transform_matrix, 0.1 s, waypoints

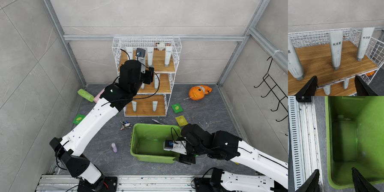R 100 -83 208, 14 50 -86, 99 -11 10, 55. L 402 59 470, 94 -30 -16, -30 -95 0, 61. Camera -129 59 883, 65 1 -76, 1 -100 0
right matrix: 0.049 0.989 0.141 0.100 0.860 -0.113 0.497 -0.083 0.508 0.097 -0.856 0.208; gripper: 0.055
left matrix: 0.148 -0.302 0.942 0.402 -0.049 -0.953 -0.298 0.059 0.988 -0.002 -0.156 0.470; gripper: 0.061

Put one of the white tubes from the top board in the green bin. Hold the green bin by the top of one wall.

right matrix: 0.032 0.992 0.120 0.091 0.868 -0.087 0.489 -0.077 0.495 0.088 -0.864 0.212; gripper: 0.054
left matrix: 0.153 -0.293 0.944 0.402 -0.054 -0.956 -0.288 0.059 0.987 -0.007 -0.162 0.471; gripper: 0.060
